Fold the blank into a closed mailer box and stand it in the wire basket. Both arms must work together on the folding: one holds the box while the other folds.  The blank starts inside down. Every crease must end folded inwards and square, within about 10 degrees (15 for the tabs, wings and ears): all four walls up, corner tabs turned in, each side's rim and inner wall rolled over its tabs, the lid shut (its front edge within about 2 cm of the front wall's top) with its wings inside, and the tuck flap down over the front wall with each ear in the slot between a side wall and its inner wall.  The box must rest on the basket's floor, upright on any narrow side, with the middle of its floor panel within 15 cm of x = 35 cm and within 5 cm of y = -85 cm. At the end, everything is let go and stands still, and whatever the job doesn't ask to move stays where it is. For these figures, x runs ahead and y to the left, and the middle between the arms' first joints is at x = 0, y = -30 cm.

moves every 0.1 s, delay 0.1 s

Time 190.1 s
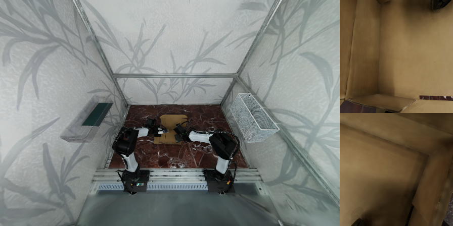C550 R520720355489589545594495532066 L483715366567567531498544410000

R503510496497500497500 L480500494
R503510496497500497500 L478499489498493497500
R503510496497500497500 L479497485495486494500
R503510496497500497500 L485495482494481491500
R503510496497500497500 L486492487494477490500
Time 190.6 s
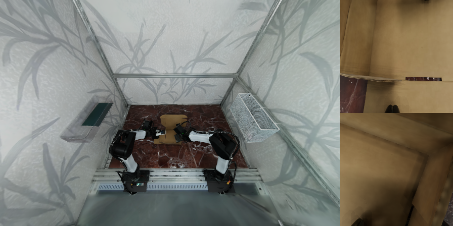C550 R520720355489589545594495532066 L477715359566567535508540409000

R503510496497500497500 L485491492495474490500
R503510496497500497500 L484491494494472490500
R503510496497500497500 L483492494494471490500
R503510496497500497500 L483492494494471489500
R503510496497500497500 L483493494494471489500
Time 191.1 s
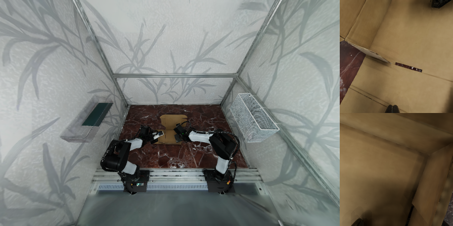C550 R520720355489589545594495532066 L472712352559563550541531414000

R503510496497500497500 L484493493494471489500
R503510496497500497500 L484493492494472490500
R503510496497500497500 L483493491493471490500
R503510496497500497500 L486498485493471490500
R503510496497500497500 L488505477492472491500
